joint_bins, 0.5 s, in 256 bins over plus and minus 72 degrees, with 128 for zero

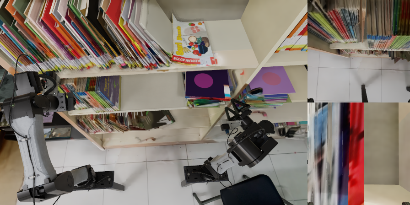R joints -57 96 23 75 -85 -89, 287 -414 166, 89 46 0, -1 1 100, 86. L joints 14 76 99 -83 6 11, 275 327 315, 51 1 -86, 2 -100 0, 92. Camera -90 -32 962, 46 -1 -89, -6 -100 -2

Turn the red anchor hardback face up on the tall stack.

138 126 125 126 147 126 235 128 128 128 128 128 128 255
